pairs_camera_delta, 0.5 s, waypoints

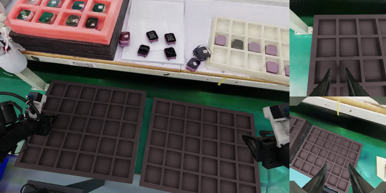R 310 112 443, -12 -19 98, 98 -18 9, 50. L -372 83 620, 10 -18 98, 99 13 -8, 32. Camera 699, 0 -40 -92

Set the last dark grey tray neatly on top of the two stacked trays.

R: position x=+0 y=+0 z=+0 grip=+1 | L: position x=+69 y=+4 z=-31 rotation rx=+0.8 ry=-0.5 rz=+0.2 grip=+1
